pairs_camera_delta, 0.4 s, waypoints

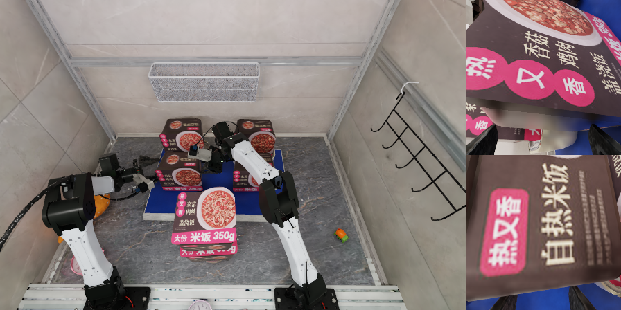R -121 49 937, -66 41 63, 2 -83 56, 49. L -309 58 944, 91 -22 36, 0 85 53, 83. Camera 875, 0 -64 -77

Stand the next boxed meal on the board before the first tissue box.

R: position x=-8 y=+4 z=-2 rotation rx=-0.2 ry=-2.5 rz=+0.7 grip=-1 | L: position x=-4 y=+8 z=+2 rotation rx=-0.5 ry=-0.1 rz=-0.6 grip=+1
